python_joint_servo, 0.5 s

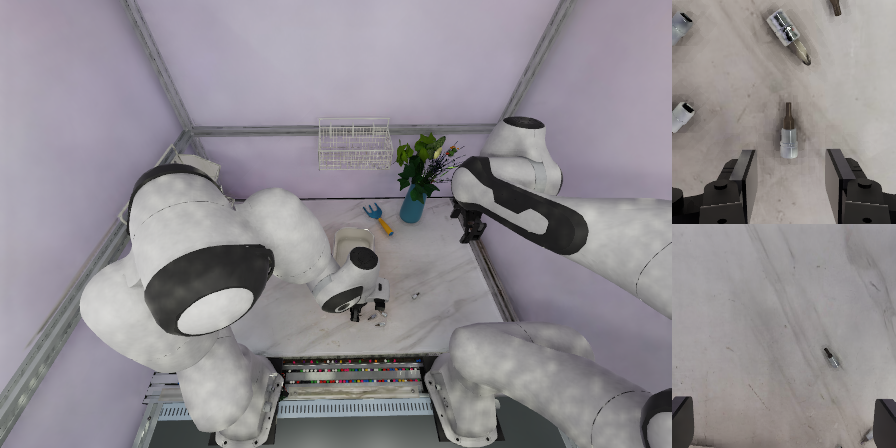R joints 1 -40 -1 -153 -1 113 46, 335 -308 319, 1 0 -100, -100 1 -1, 85. L joints -55 4 -2 -160 1 163 -6, 198 -12 54, 0 1 -100, -99 14 1, 34. Camera -117 53 893, 63 -1 -77, -1 -100 0
right.servo_j([0.014, -0.703, -0.018, -2.668, -0.019, 1.974, 0.802])
right.gripper.move(0.085)
left.servo_j([-0.964, 0.066, -0.042, -2.797, 0.025, 2.852, -0.108])
left.gripper.move(0.034)

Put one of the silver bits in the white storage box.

left.servo_j([-0.968, 0.194, -0.032, -2.776, 0.064, 2.968, -0.154])
